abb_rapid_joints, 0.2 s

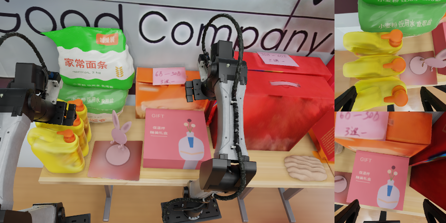R joints -12 76 99 -83 -5 -11, 275 -274 315, 51 -2 -86, 0 -100 2, 93. L joints -6 66 81 -72 6 7, 264 186 276, 53 -15 -83, -25 -97 2, 93. Camera -250 1 878, 62 -20 -76, -18 -98 11
T_ROB_R: MoveAbsJ [-12.2,75.9,99.1,-83.1,-5.0,-11.3], vmax, fine, tool0;
T_ROB_R: g_MoveTo 93.2;
T_ROB_L: MoveAbsJ [-5.8,66.2,81.1,-71.8,5.5,6.5], vmax, fine, tool0;
T_ROB_L: g_MoveTo 93.2;

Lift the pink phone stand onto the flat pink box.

T_ROB_L: MoveAbsJ [-13.2,63.1,75.7,-64.7,3.2,3.0], vmax, fine, tool0;
